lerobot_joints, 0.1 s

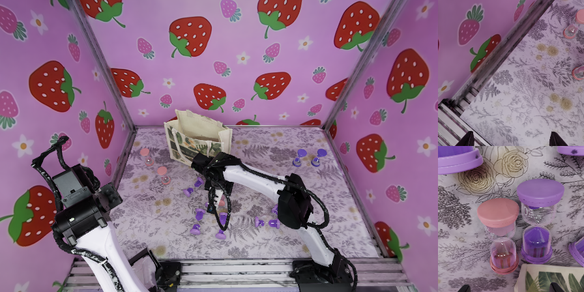R joints 55 130 119 -73 12 -109, 293 60 101, 22 -4 -97, 28 96 2, 61. L joints 37 49 74 -76 1 0, 157 421 300, 51 37 -78, 60 -80 1, 61. Camera -117 67 880, 64 -1 -77, -1 -100 0
{"right_j1.pos": 55.3, "right_j2.pos": 130.5, "right_j3.pos": 118.7, "right_j4.pos": -73.1, "right_j5.pos": 11.7, "right_j6.pos": -109.0, "right_grip.pos": 65, "left_j1.pos": 37.4, "left_j2.pos": 48.7, "left_j3.pos": 74.1, "left_j4.pos": -76.2, "left_j5.pos": 0.7, "left_j6.pos": -0.1, "left_grip.pos": 65}

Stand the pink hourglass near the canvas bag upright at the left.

{"right_j1.pos": 55.5, "right_j2.pos": 129.6, "right_j3.pos": 115.3, "right_j4.pos": -71.8, "right_j5.pos": 13.2, "right_j6.pos": -111.6, "right_grip.pos": 66, "left_j1.pos": 37.6, "left_j2.pos": 49.2, "left_j3.pos": 74.8, "left_j4.pos": -76.2, "left_j5.pos": 0.7, "left_j6.pos": 0.2, "left_grip.pos": 66}
